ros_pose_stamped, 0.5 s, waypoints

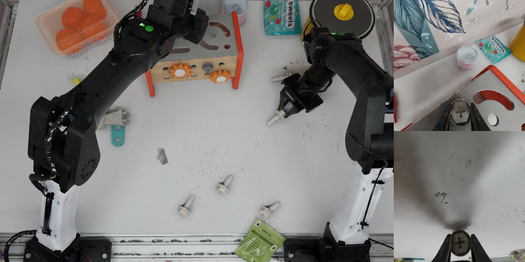R 366 -236 24, -22 32 -92, -82 -57 0, 23. L 546 0 193, 68 -40 -61, -50 -87 0, 22. Camera 12 10 876, 33 -1 -94, 0 -100 1
right_pose: {position: {x: 0.3663, y: -0.2361, z: 0.0239}, orientation: {x: -0.869, y: 0.454, z: 0.175, w: 0.091}}
right_gripper: {position: 0.0228}
left_pose: {position: {x: 0.5458, y: -0.0004, z: 0.1928}, orientation: {x: 0.867, y: -0.233, z: 0.424, w: 0.114}}
left_gripper: {position: 0.0223}

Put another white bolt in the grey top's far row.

right_pose: {position: {x: 0.3667, y: -0.2338, z: 0.0553}, orientation: {x: -0.877, y: 0.442, z: 0.160, w: 0.098}}
right_gripper: {position: 0.0000}
left_pose: {position: {x: 0.5438, y: 0.0021, z: 0.1737}, orientation: {x: 0.857, y: -0.230, z: 0.446, w: 0.120}}
left_gripper: {position: 0.0000}
